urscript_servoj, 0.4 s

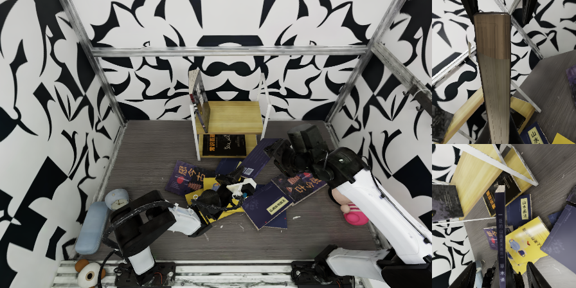R joints 34 72 83 -56 4 71, 293 -122 305, 61 34 -71, -39 -66 -65, 54. L joints -56 98 32 76 -18 46, 293 -34 219, 78 -61 15, -36 -64 -68, 7. Camera -120 67 891, 62 -1 -78, -1 -100 0
servoj([0.5955, 1.2626, 1.4556, -0.9764, 0.0693, 1.2379]) # right
rq_move(104) # right
servoj([-0.9800, 1.7151, 0.5612, 1.3227, -0.3087, 0.8094]) # left
rq_move(237) # left

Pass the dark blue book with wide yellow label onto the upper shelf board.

servoj([0.5868, 1.2938, 1.4203, -0.8922, 0.0459, 1.2148]) # right
rq_move(103) # right
rq_move(255) # left
